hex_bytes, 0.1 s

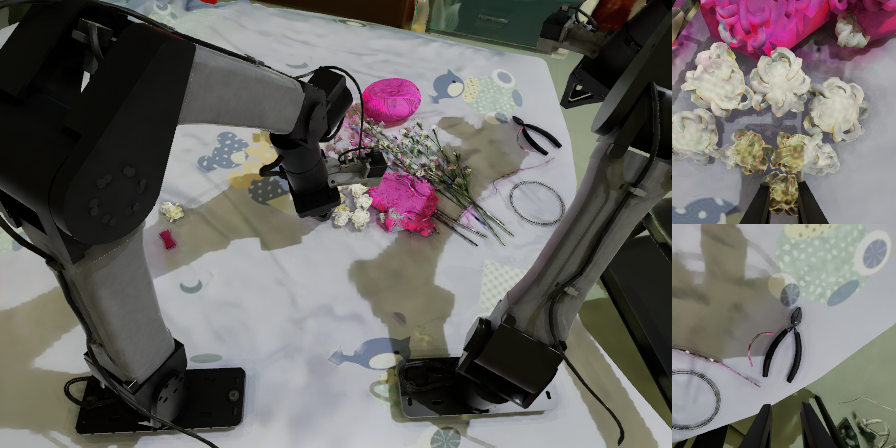R 404 443 527, -12 96 25, 64 -12 76, 23. L -12 546 360, 19 98 4, 27 -1 -96, 19. Camera 562, 2 85 52, 100 -2 0

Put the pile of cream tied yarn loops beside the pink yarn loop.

800800800800800800C1F7F682D7547E27E27FFD62
